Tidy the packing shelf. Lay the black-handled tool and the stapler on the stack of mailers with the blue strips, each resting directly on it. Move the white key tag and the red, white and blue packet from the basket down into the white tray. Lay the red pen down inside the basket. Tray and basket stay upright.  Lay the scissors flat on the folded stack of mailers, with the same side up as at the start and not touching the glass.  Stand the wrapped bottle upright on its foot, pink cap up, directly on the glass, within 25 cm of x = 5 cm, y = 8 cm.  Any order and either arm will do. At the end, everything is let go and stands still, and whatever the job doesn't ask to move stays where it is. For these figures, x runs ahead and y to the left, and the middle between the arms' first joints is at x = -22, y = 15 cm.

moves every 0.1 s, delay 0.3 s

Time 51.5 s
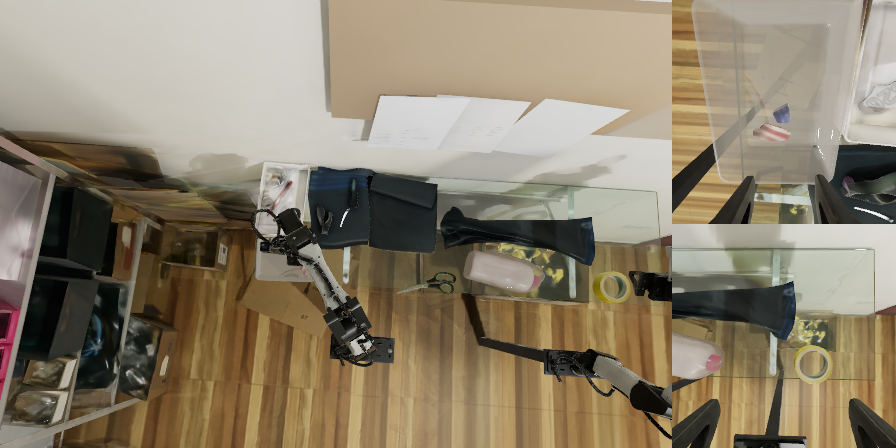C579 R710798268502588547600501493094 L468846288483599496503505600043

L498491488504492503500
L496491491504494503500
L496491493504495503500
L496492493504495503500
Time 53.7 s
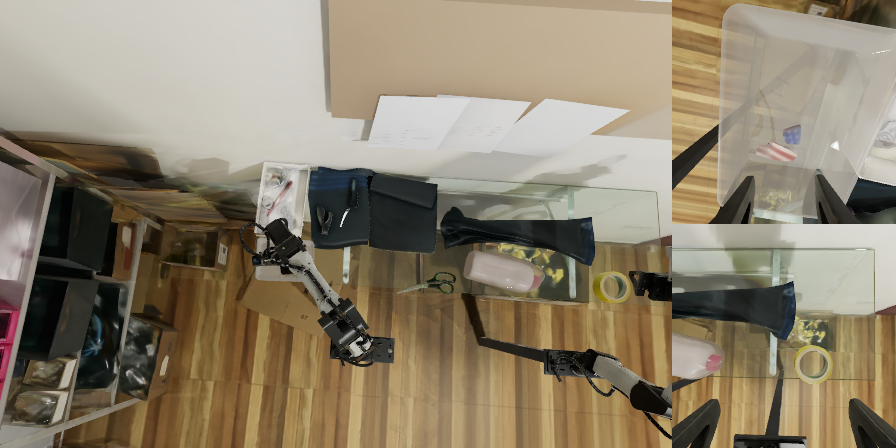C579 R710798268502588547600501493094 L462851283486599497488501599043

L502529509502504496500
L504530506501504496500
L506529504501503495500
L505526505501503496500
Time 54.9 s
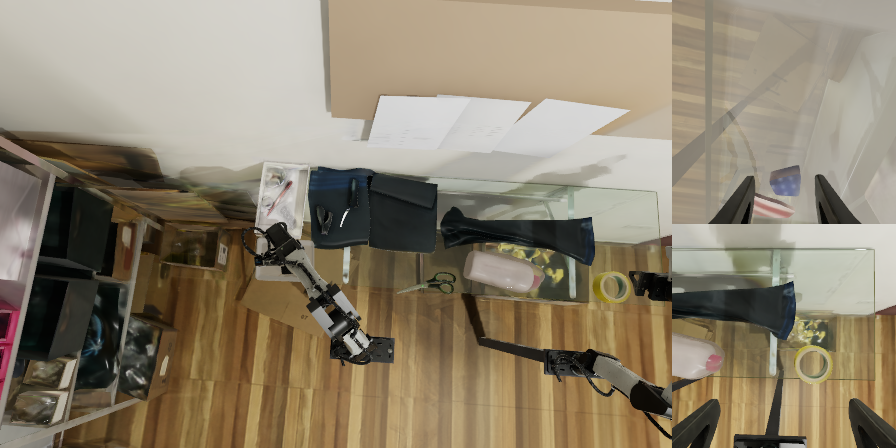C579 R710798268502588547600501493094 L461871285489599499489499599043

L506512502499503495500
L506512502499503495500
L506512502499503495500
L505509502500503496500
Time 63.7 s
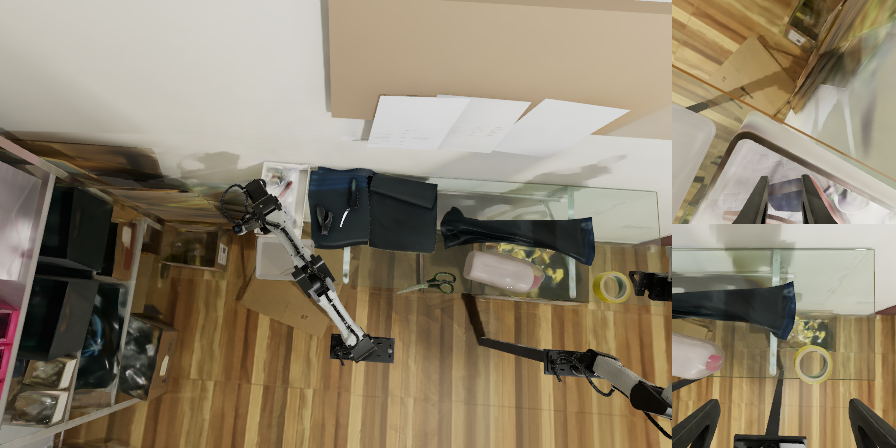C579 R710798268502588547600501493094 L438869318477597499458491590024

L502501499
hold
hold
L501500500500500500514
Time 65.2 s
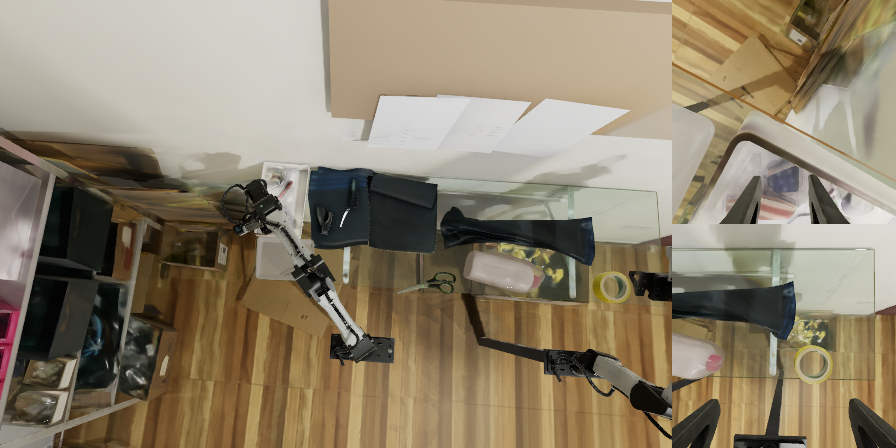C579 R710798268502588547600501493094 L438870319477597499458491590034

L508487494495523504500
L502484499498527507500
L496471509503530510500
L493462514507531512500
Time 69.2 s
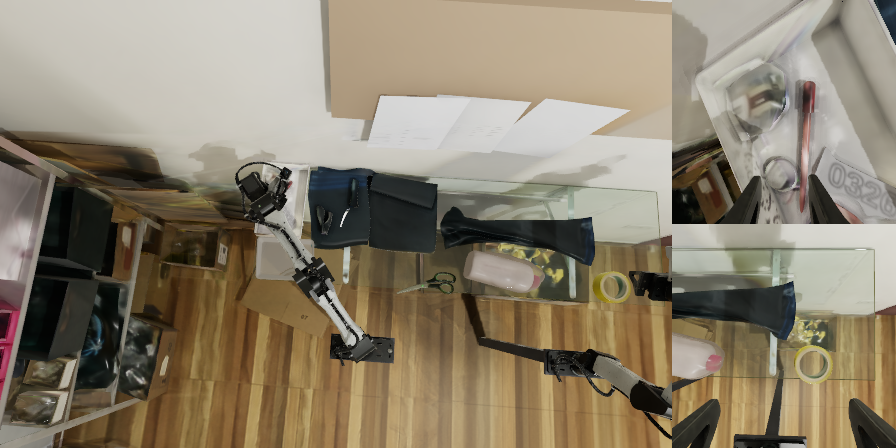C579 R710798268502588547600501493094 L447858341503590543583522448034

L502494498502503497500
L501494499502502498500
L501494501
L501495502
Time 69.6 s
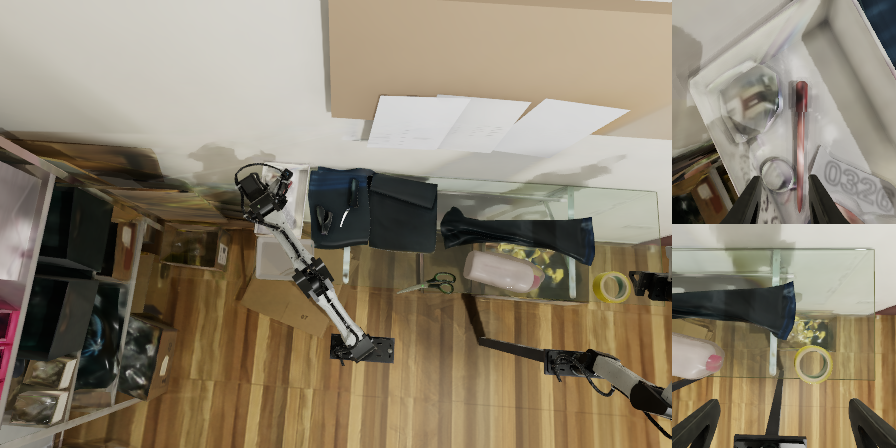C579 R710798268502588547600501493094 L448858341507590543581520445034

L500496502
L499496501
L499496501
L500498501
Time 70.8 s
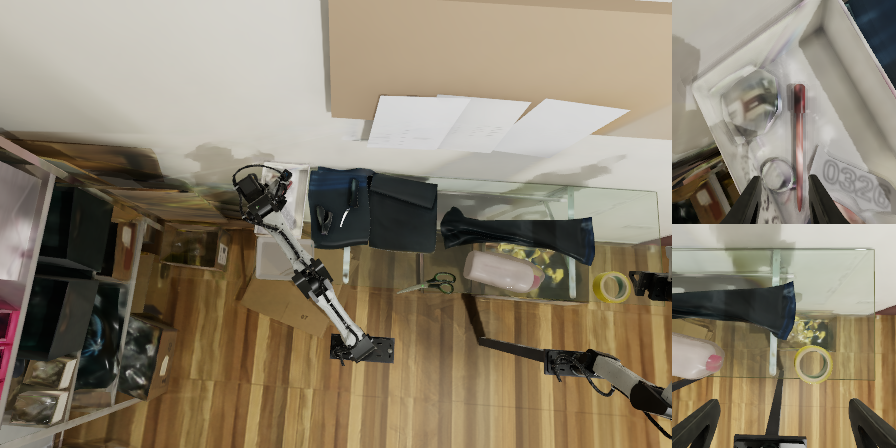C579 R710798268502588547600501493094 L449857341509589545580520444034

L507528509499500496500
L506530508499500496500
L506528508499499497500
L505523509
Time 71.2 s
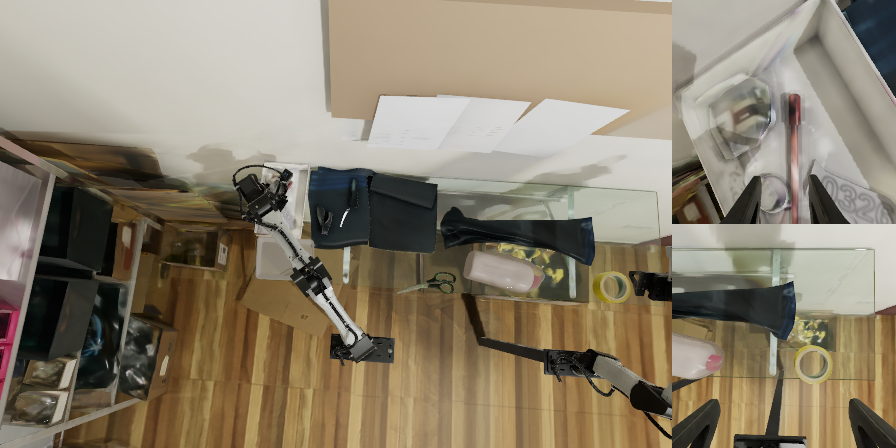C579 R710798268502588547600501493094 L451861342515588546581516443034

L505523508
L506525506
L506525505498499497500
L505522506
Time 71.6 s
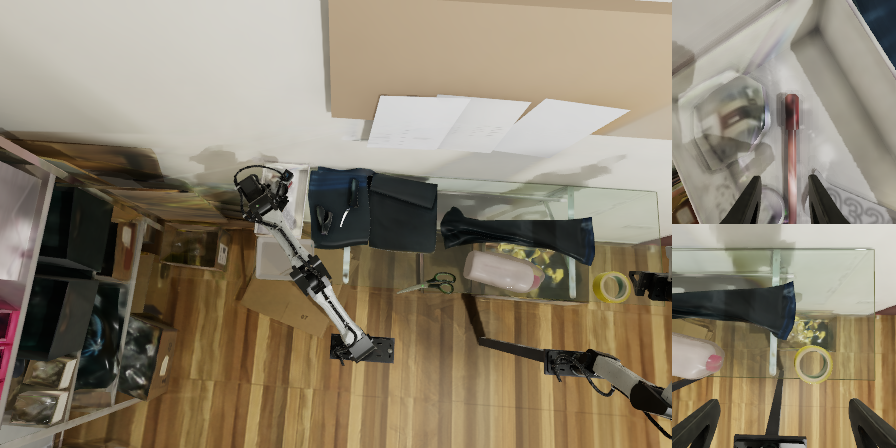C579 R710798268502588547600501493094 L451866343516588545581514443034

L504517506
L505515505
L505513505
L505512505
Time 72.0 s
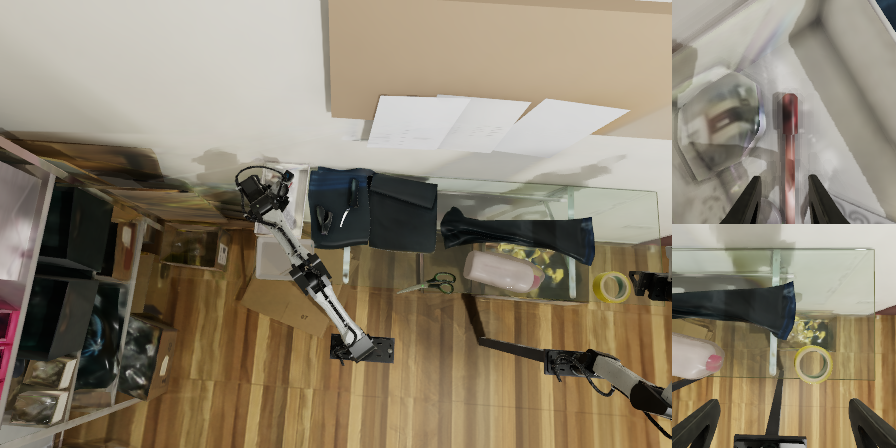C579 R710798268502588547600501493094 L451869343517588544581513443034

L505512505
L505512505
L504511504
L502508503
L500504502
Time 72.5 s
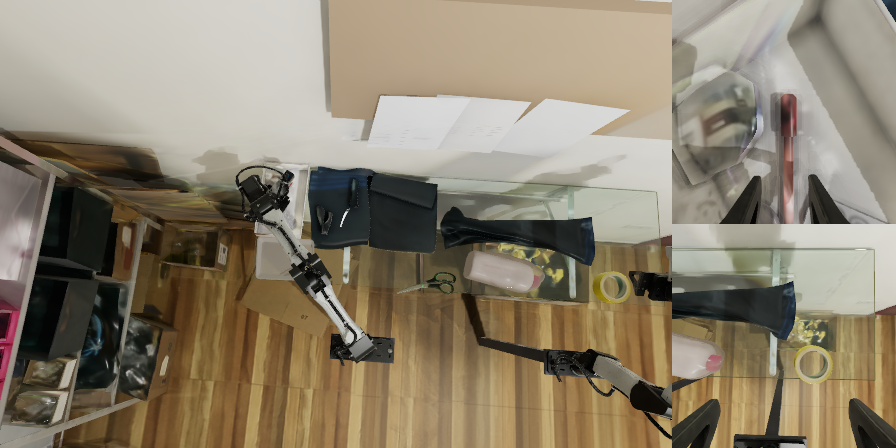C579 R710798268502588547600501493094 L452870344517588544582512443034

L499502500
hold
hold
hold
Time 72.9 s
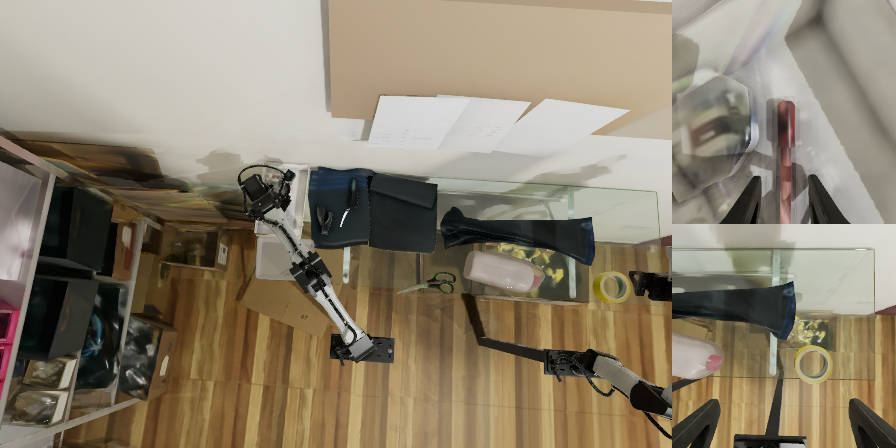C579 R710798268502588547600501493094 L453873345518588544582511444034

hold
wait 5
L501501499500501500466
L501500499500501500466
L500499500500501500486
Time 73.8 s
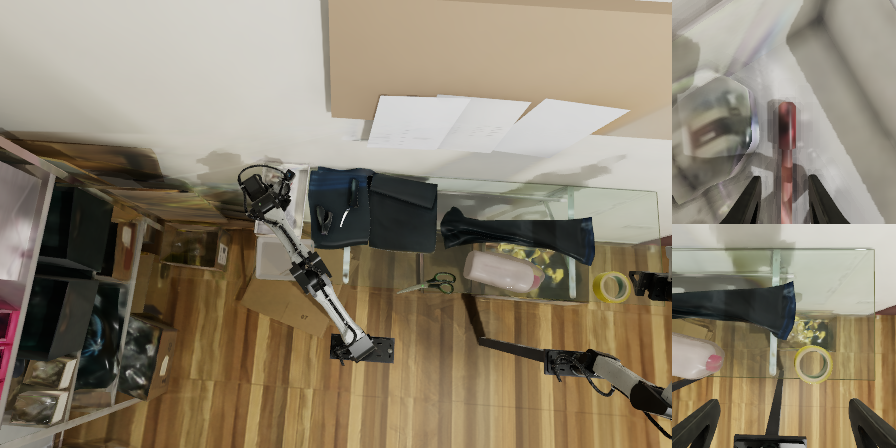C579 R710798268502588547600501493094 L453873345518588544582512444034

L500499500500500500490
L500499500500500500490
L500499500500500500490
L500490499
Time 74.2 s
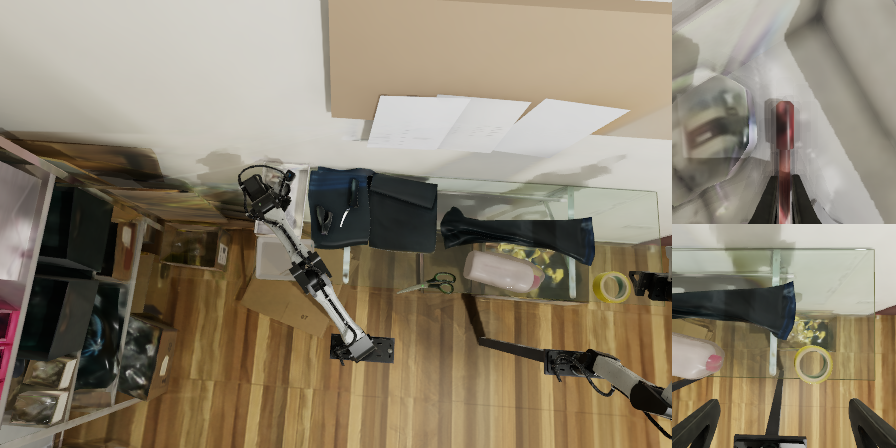C579 R710798268502588547600501493094 L453873345518588544582511444010

L500480499501500501490
L500460497503500502490
L501442494504500502490
L503421488506501503490
L501422491507501505490
L501409487509500506490
L500432488507500504490
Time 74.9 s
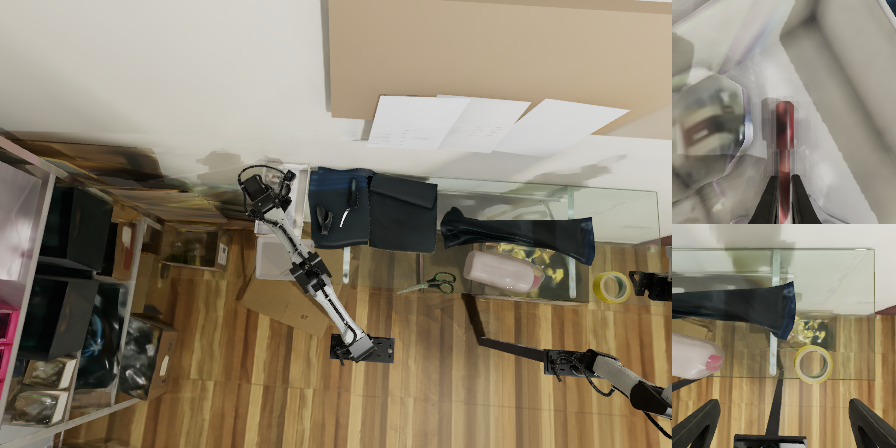C579 R710798268502588547600501493094 L454871344519589542582509443010

L500458488503500502490
L500478490
L500485492
L500484493
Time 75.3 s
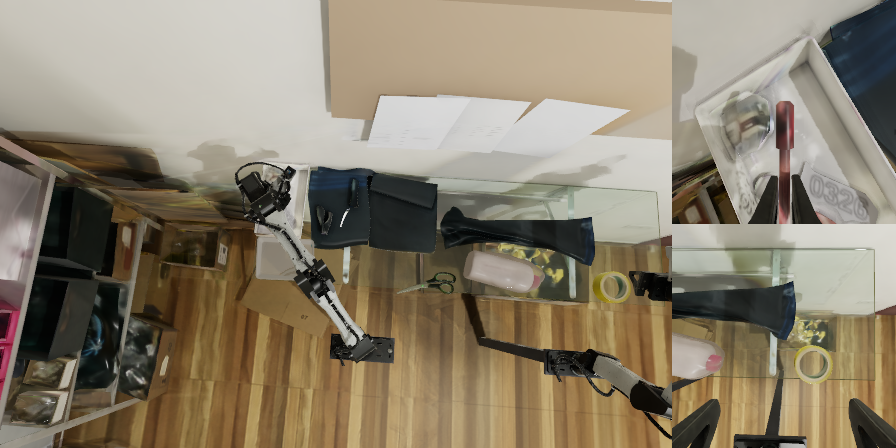C579 R710798268502588547600501493094 L454852343516586549581517444010

L499484494
L498484495
L498484496
L498484499502500502490
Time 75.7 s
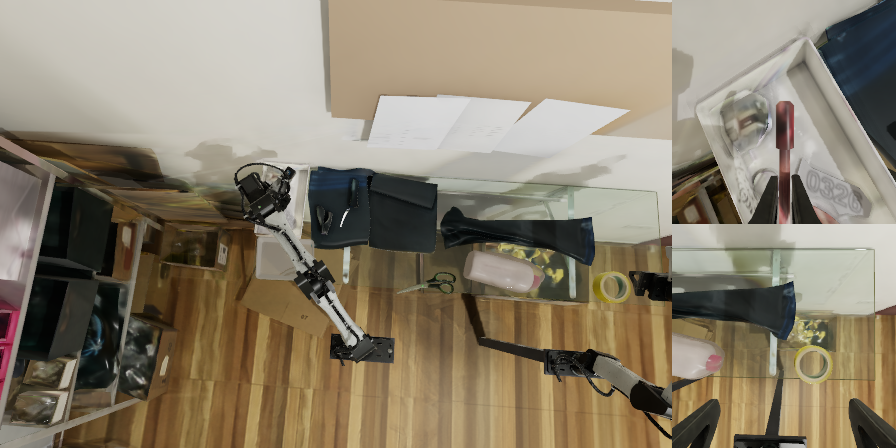C579 R710798268502588547600501493094 L454851342517586548581516444010

L499488500
L500494501
L500498502
L499498502
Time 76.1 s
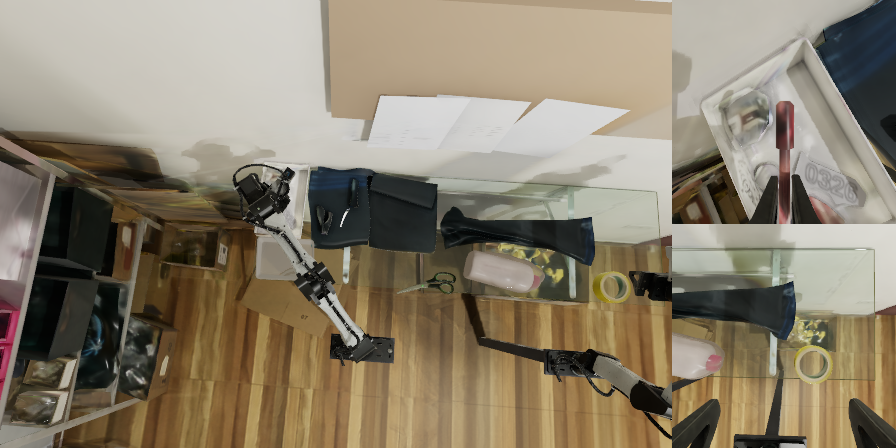C579 R710798268502588547600501493094 L454848340516586548581516444010

L499498502
L499499502
L500503501
L500503501
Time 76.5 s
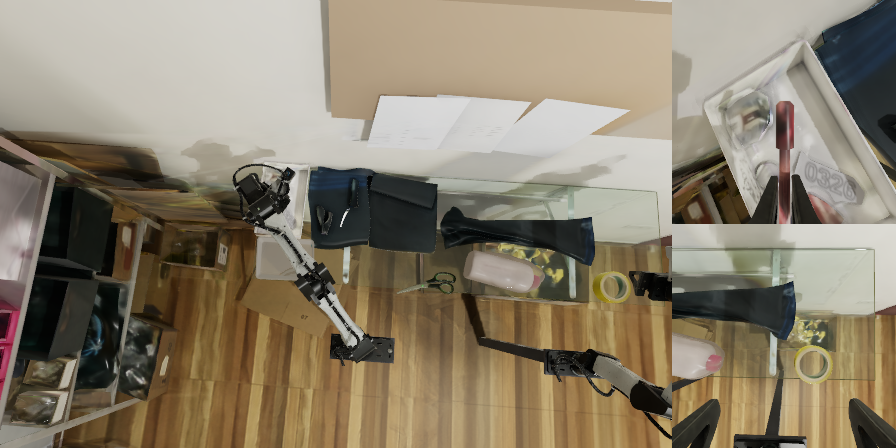C579 R710798268502588547600501493094 L454847340516586549581517444010

L500503500
L501504500
L500503500
L501504500
L500503492499492499490
L500503484500484498490
L498497480501477498490
L488484487506472502490
L482480493508469504490
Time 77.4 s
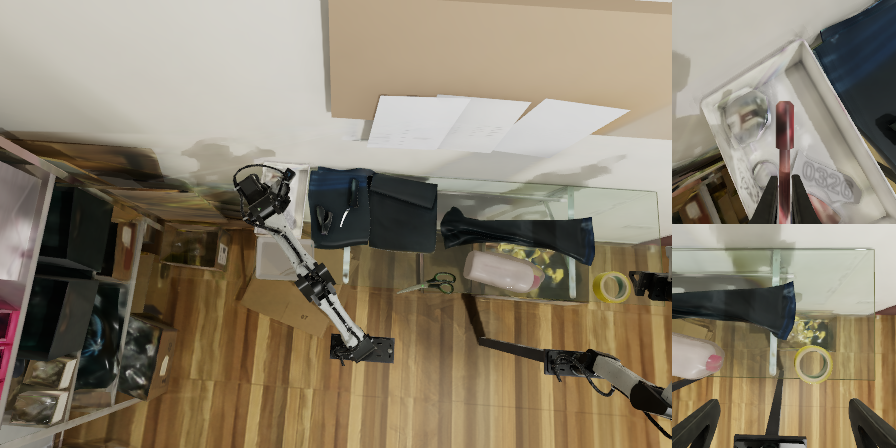C579 R710798268502588547600501493094 L454848339516586548581516444010

L481487490507468503490
L482493487505468501490
L482495485504467501490
L482493484504467501490
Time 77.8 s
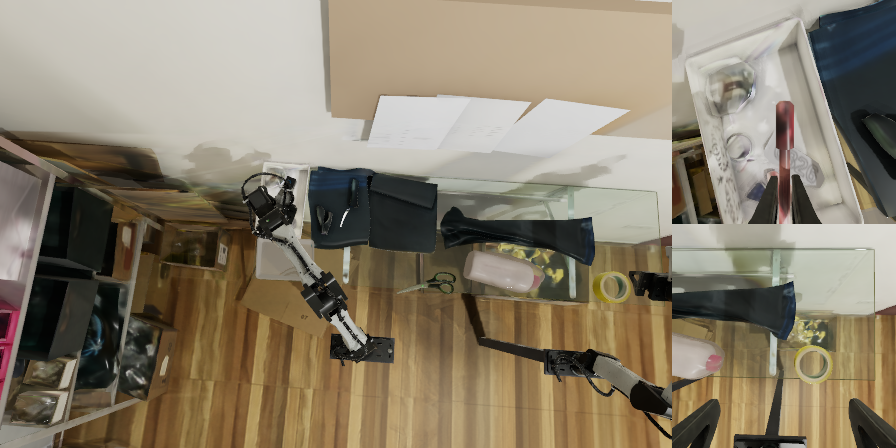C579 R710798268502588547600501493094 L458848330511587547592510462010

L483492483505467501490
L483491483505467501490
L483491482505467501490
L483492482504467501490
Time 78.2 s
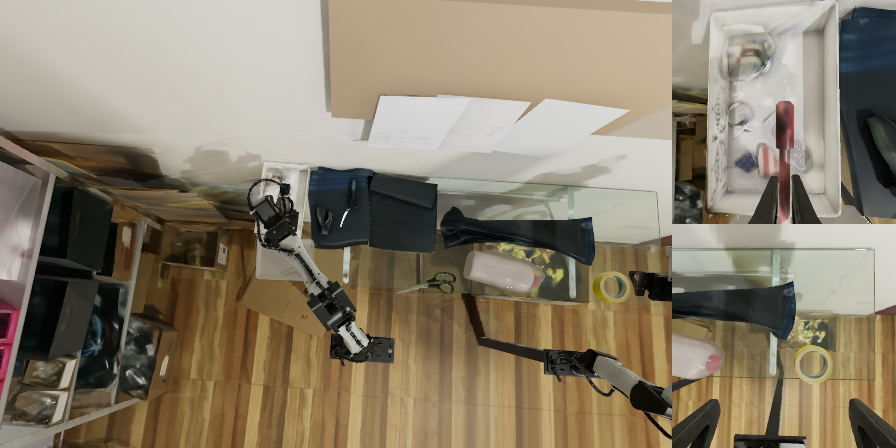C579 R710798268502588547600501493094 L457848322497588548599508492010

L485493480504467501490
L486494479504466501490
L487494478504467501490
L487494479504467501490
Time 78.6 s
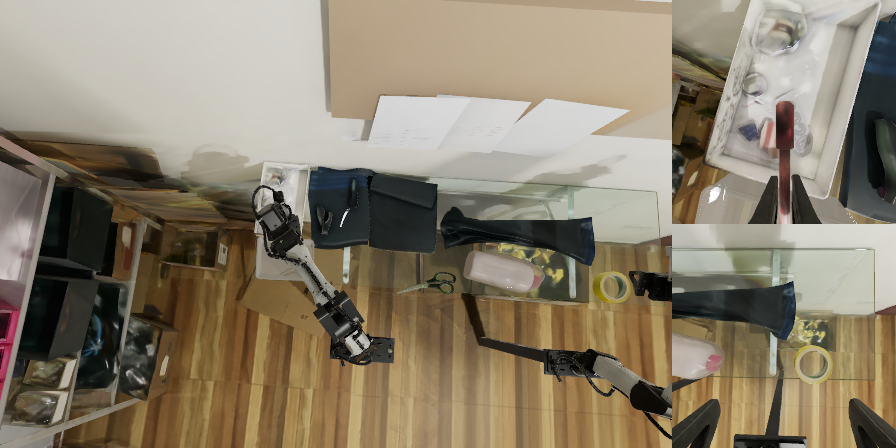C579 R710798268502588547600501493094 L456846315486588545598506519010

L487493479503467501490
L487494478503467501490
L489496476502467501490
L492498473501467500490
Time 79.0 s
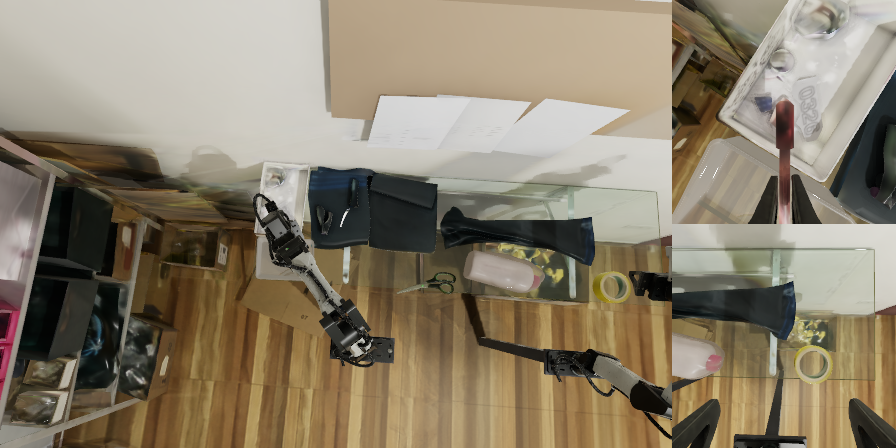C579 R710798268502588547600501493094 L455845308476589540589503546010

L493500471500467500490
L495502472500467499490
L496504473499467499490
L497512473499470499490
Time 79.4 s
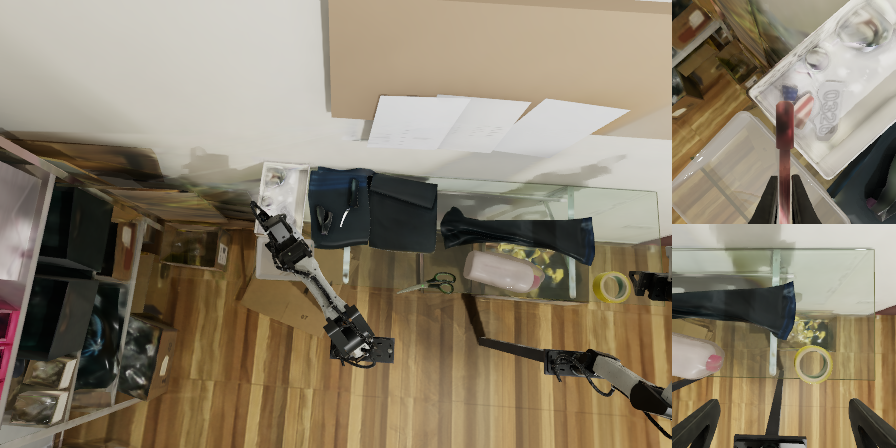C579 R710798268502588547600501493094 L453843302467588533572501569010

L498520471499473499490
L499533476498480501490
L497539485499487502490
L492539494501491505490
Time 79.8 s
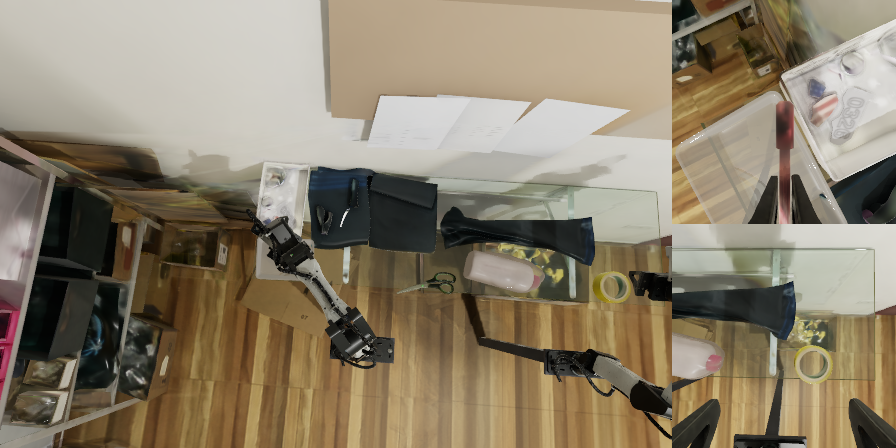C579 R710798268502588547600501493094 L453845296462590524551499586010

L489529501503494506490
L487528504503495506490
L488529504502495506490
L490532503500496505490
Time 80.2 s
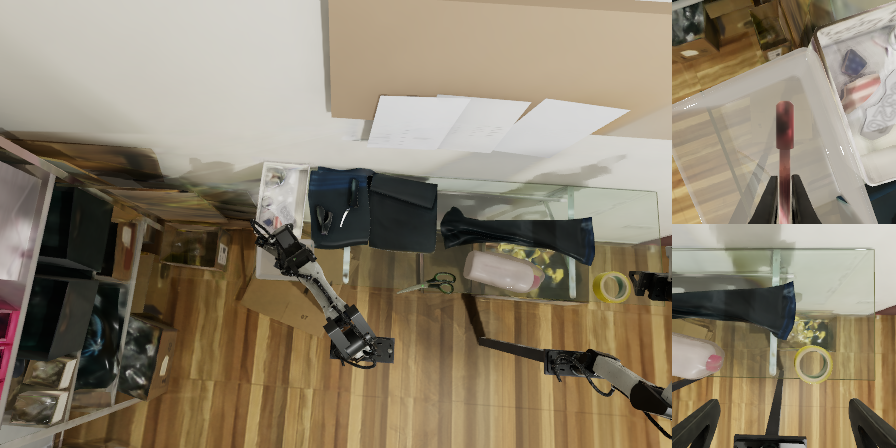C579 R710798268502588547600501493094 L455855289464592516542500591010

L491532500499496504490
L491527500499496504490
L491523500499496504490
L492521499499496504490
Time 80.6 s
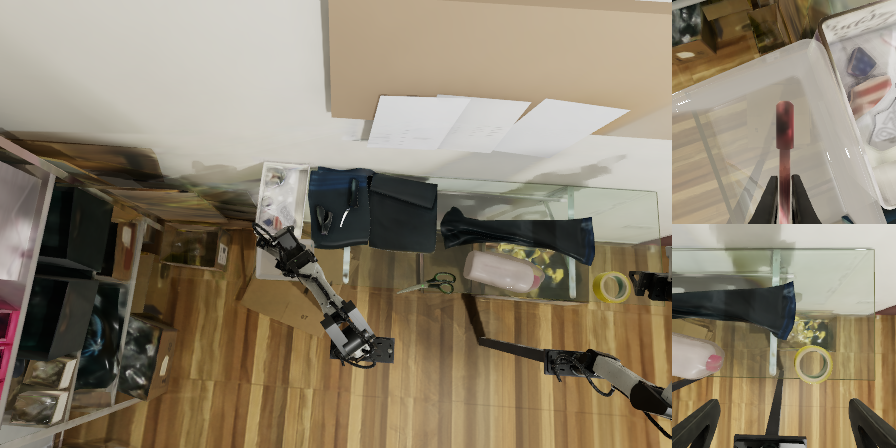C579 R710798268502588547600501493094 L455861290462591519541498591010

L492521498499496504490
L493522497498496504490
L493523497498496503490
L493520497498496503490
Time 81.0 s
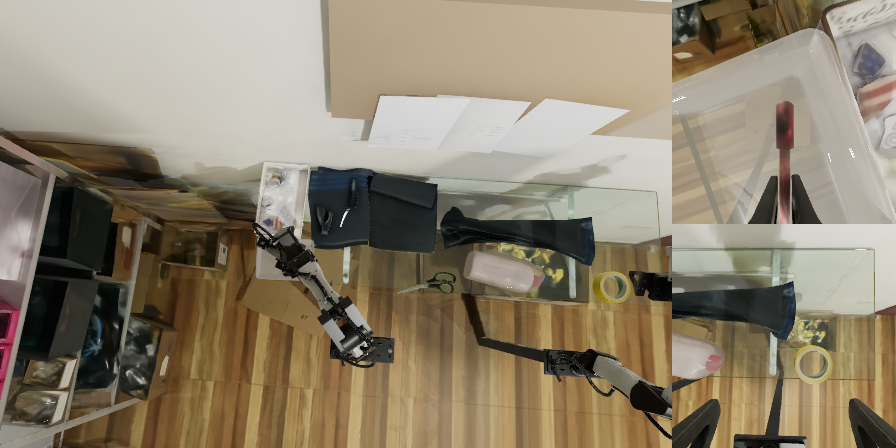C579 R710798268502588547600501493094 L454865291461590520541498591010

L494517496498496503490
L494515496498496503490
L495514496498496503490
L495514495498496503490
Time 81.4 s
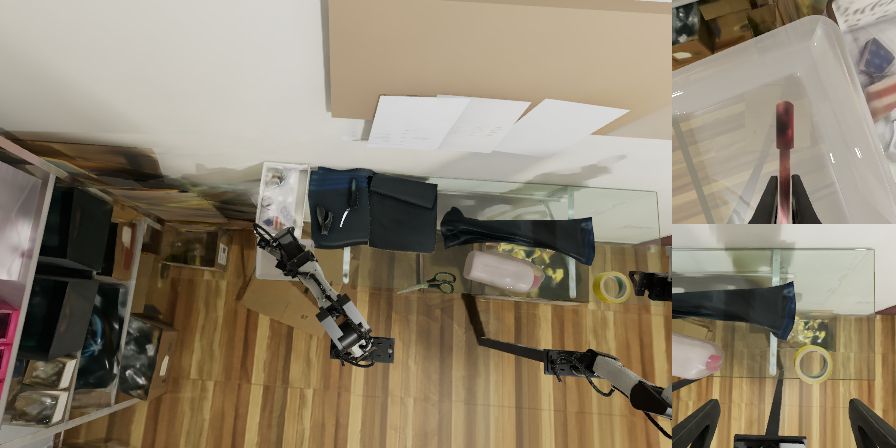C579 R710798268502588547600501493094 L454868291461590520541498591010

L495514495498496503490
L496512496498497502490
L496507498499498502490
L497501500
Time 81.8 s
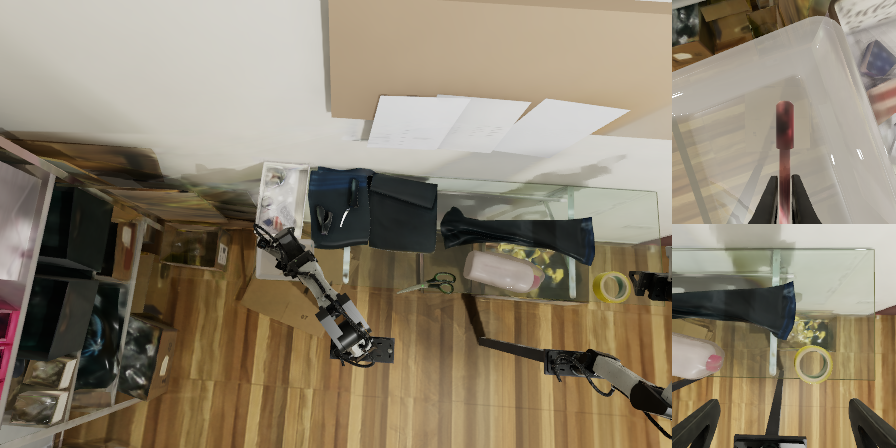C579 R710798268502588547600501493094 L454868291460590520541498591010

hold
hold
hold
hold
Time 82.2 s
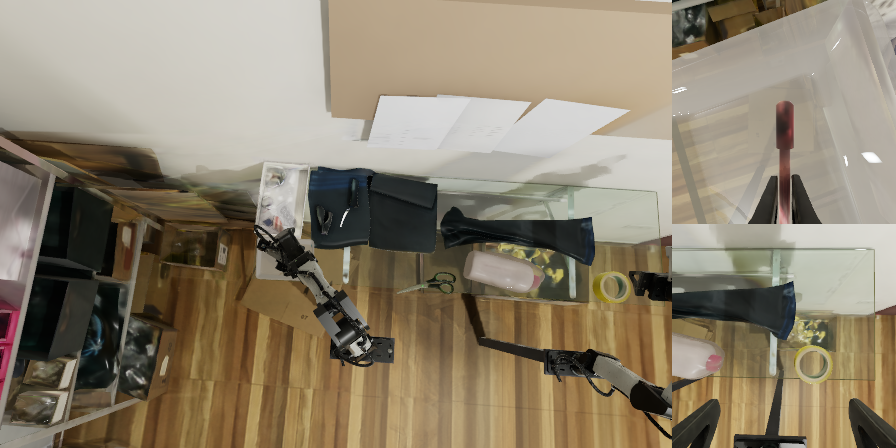C579 R710798268502588547600501493094 L452871290458589517538500592010

hold
L501500500499500499518
L501500500499500499518
L501500500500500499515
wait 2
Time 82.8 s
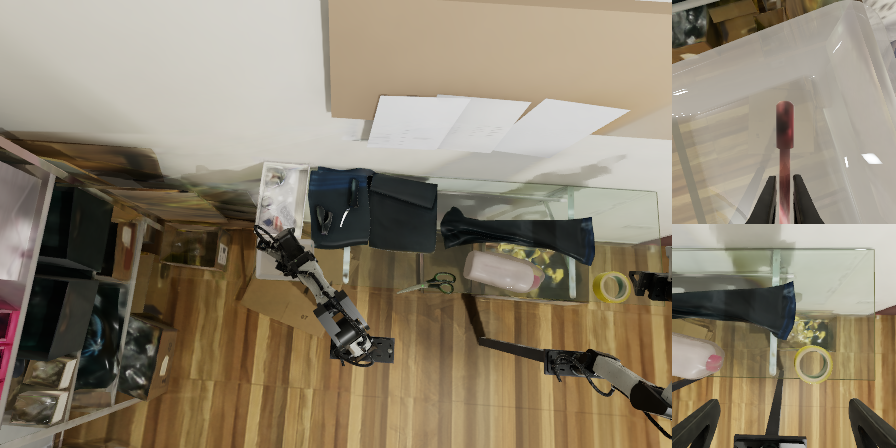C579 R710798268502588547600501493094 L452871290457589517538500593019

hold
L501490500
L501480500
L500457501
L498434503
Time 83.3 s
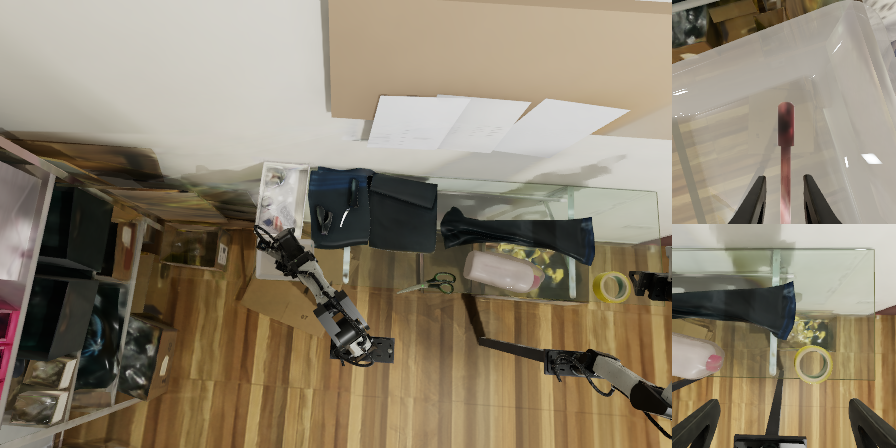C579 R710798268502588547600501493094 L452871290457589517538500593027

L502415503503500502500
L507409499503500502500
L520432493500508500500
L530457488496515498500
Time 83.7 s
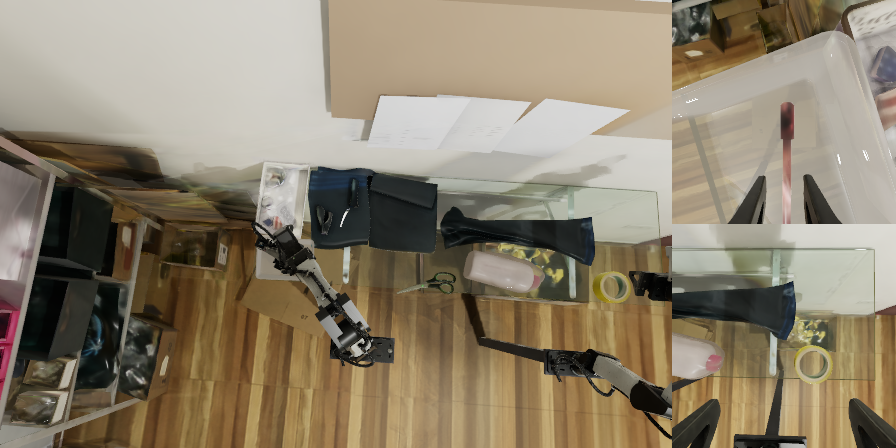C579 R710798268502588547600501493094 L452863290459590515538502593027

L541480485493522497500
L546489488494527497500
L550494489495530497500
L551495489496531497500
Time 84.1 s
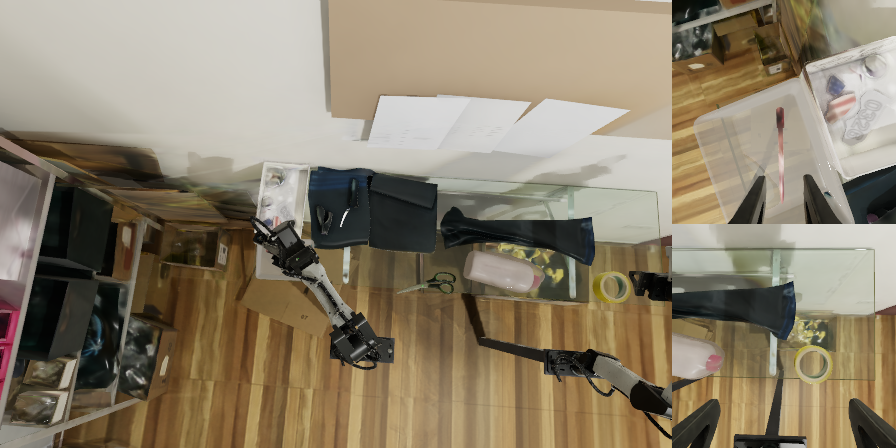C579 R710798268502588547600501493094 L455843291458589519543501590027

L550494491496532497500
L551494492497532497500
L551495492497532497500
L552496490497532497500
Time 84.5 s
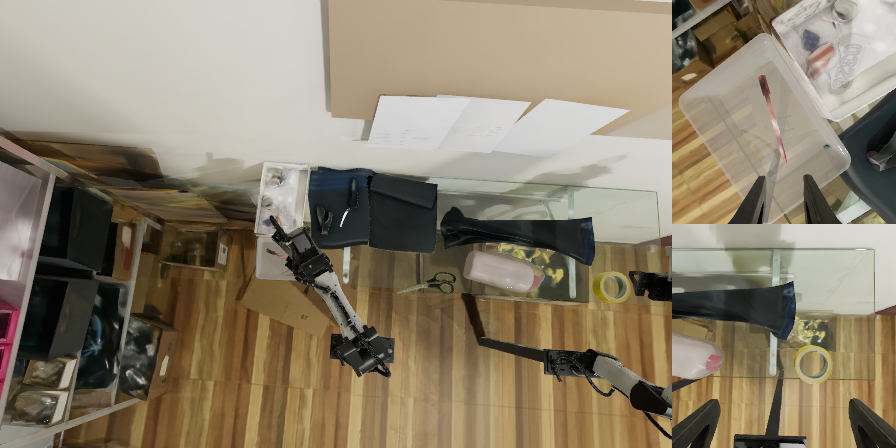C579 R710798268502588547600501493094 L469843287466591524564504577027

L551497490497532497500
L551497489497532497500
L551497489497532497500
L552498488496532496500
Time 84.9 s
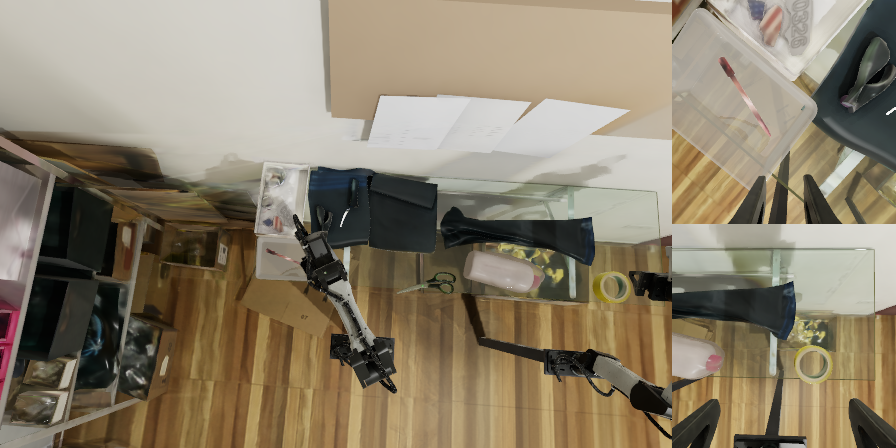C579 R710798268502588547600501493094 L483842286475593528583506555027

L552498487496532496500
L551499486496531496500
L551499485496531496500
L550499484497531496500
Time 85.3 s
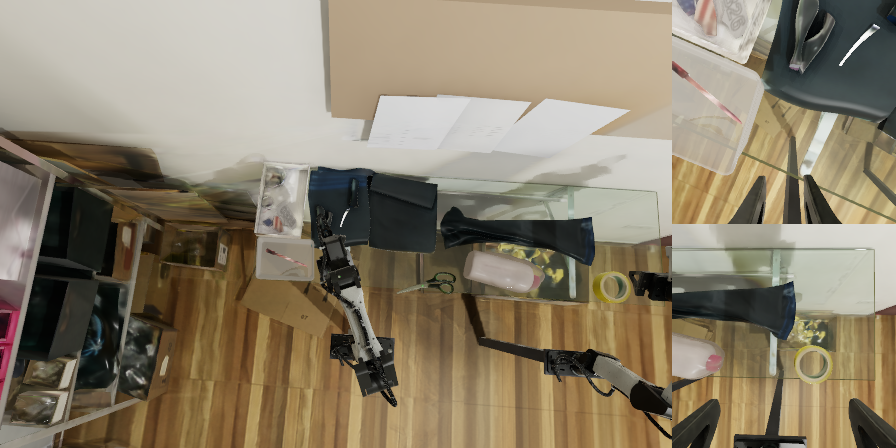C579 R710798268502588547600501493094 L497842284485594530596506528027

L549499484497531496500
L548500484496531495500
L546500484496530495500
L544501484496530495500
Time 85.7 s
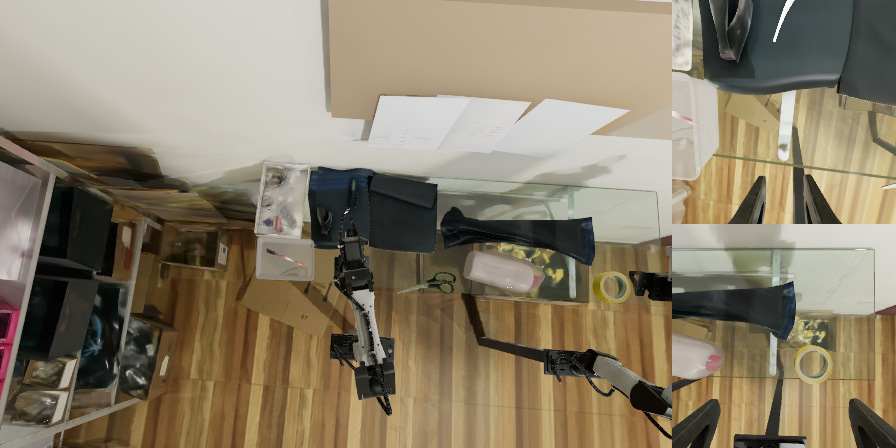C579 R710798268502588547600501493094 L511843282496596529600505499027

L546503484497530496500
L548505484498530497500
L537505485498523497500
L536506485498522497508
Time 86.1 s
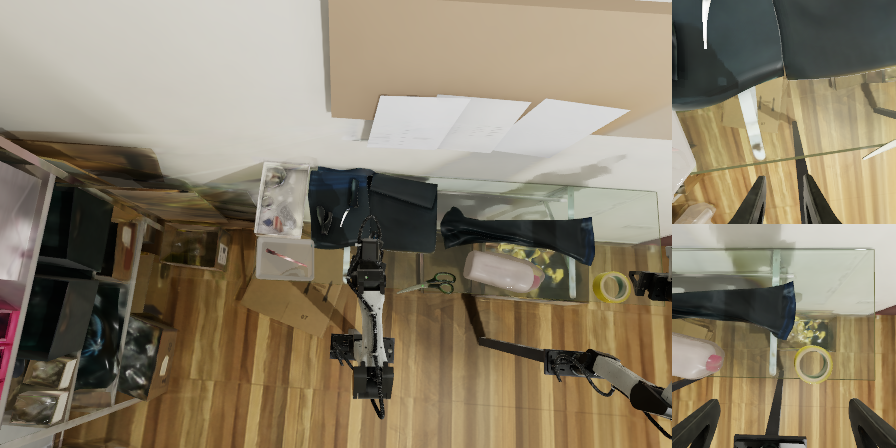C579 R710798268502588547600501493094 L524843279505597525596503471027

L537508486498524498508
L544511485498528498507
L546513486498529498500
L545513489499529497506
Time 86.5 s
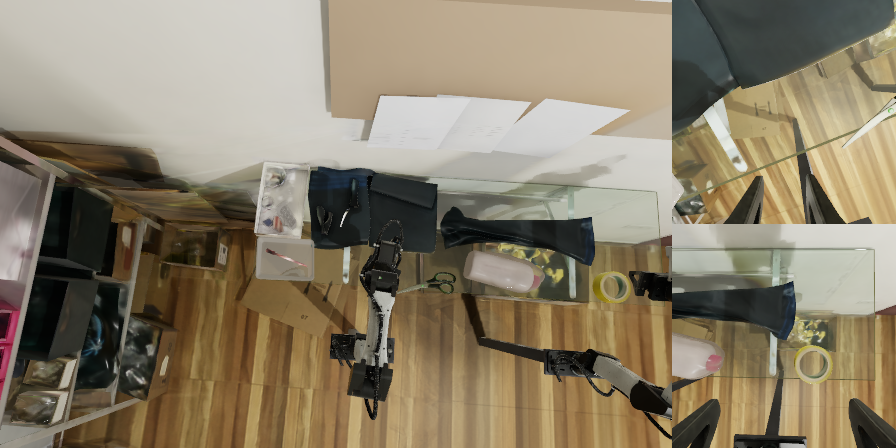C579 R710798268502588547600501493094 L536845276511597522586502449033

L545511491500529497500
L545511491500530496506
L546511491500530496500
L544509493500528496506
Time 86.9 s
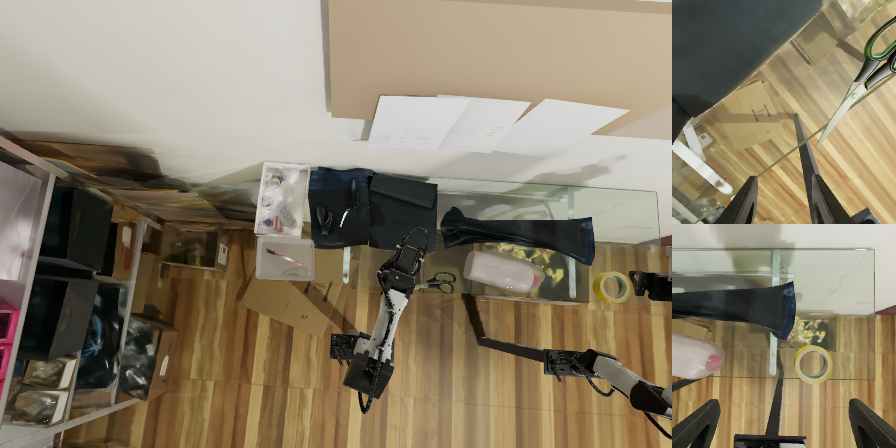C579 R710798268502588547600501493094 L549849272514598515568501427040

L541506495501526495500
L536501498502522494500
L528495502503516494500
L526493503503514493500
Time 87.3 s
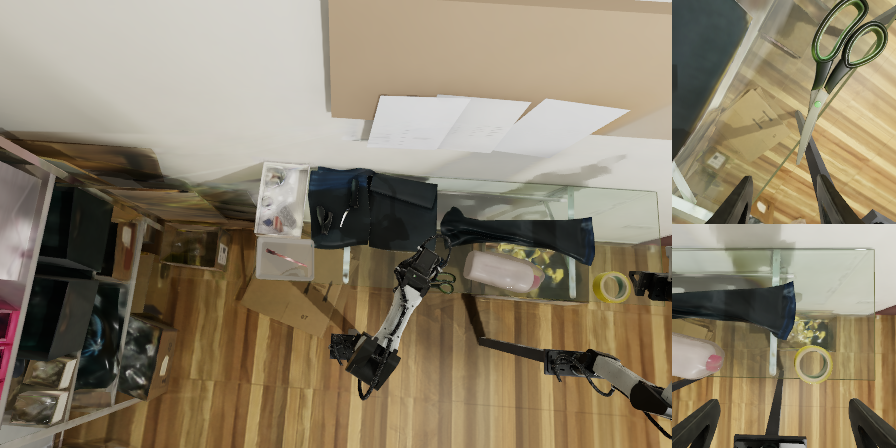C579 R710798268502588547600501493094 L560854268515599507546499411047

L524493502502512494500
L524495500501512494500
L523494500501512494500
L521494501501511494500
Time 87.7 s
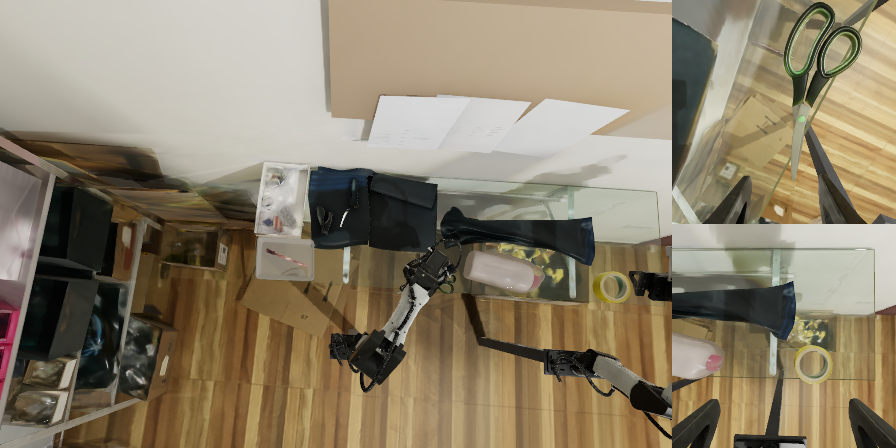C579 R710798268502588547600501493094 L566856267516599505534499406048

L521493501501510494500
L521494500501510494500
L521494500501510494500
L518493500501508494500
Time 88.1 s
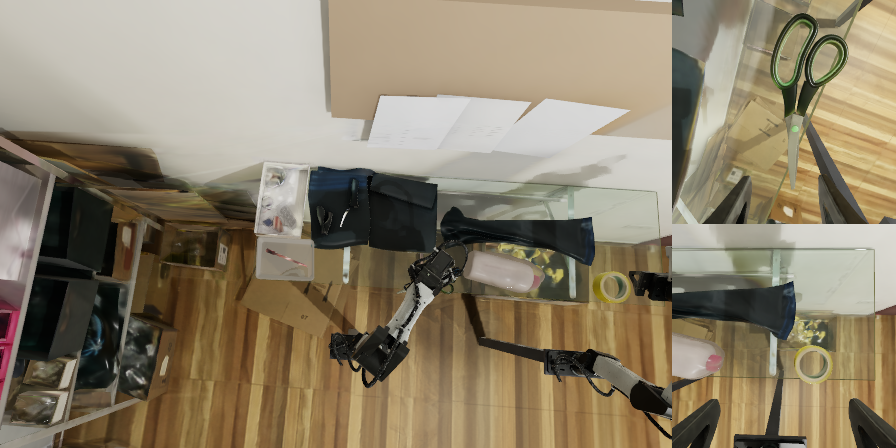C579 R710798268502588547600501493094 L569857266516599504525499403048

L515492501501506494500
L513492502501505494500
L512492502500505494500
L512492502500504494500
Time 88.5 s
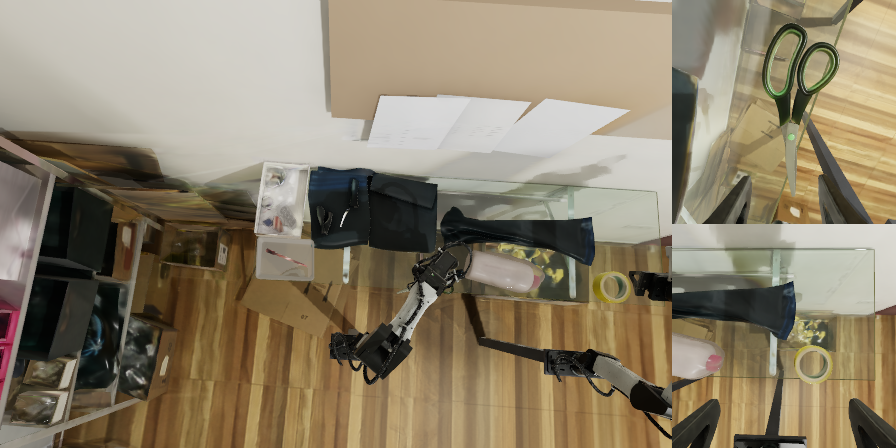C579 R710798268502588547600501493094 L572858266516599503520499402048

L510493501500503495500
L506496500500502497500
L503498499
L502498500
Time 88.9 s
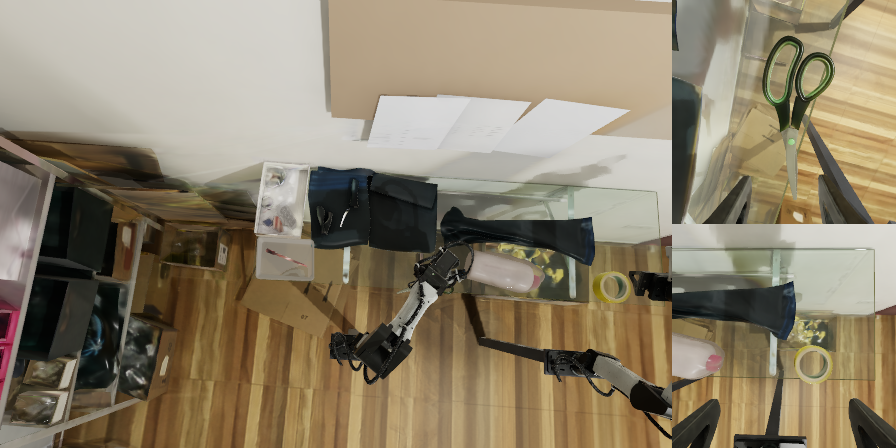C579 R710798268502588547600501493094 L574857266520598503518499402048

hold
hold
hold
hold
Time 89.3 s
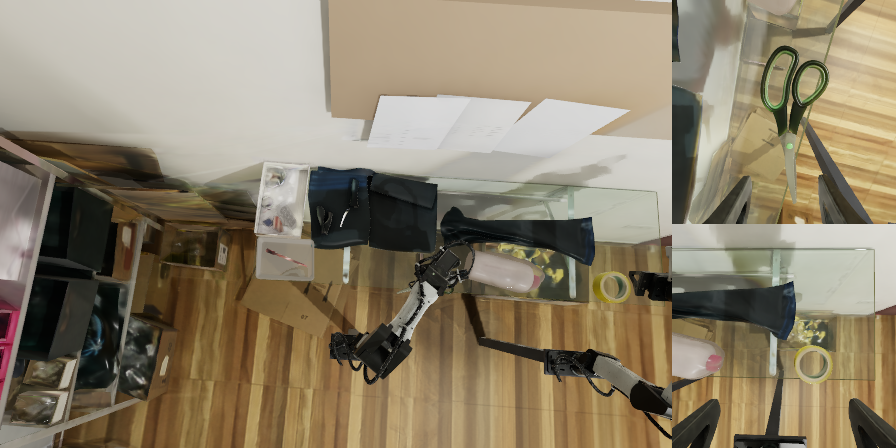C579 R710798268502588547600501493094 L575856266522598502516498401048

L508512501499501497500
L516523502499501495500
L521531502498502493500
L518533499497501494500
L509531497497500496500
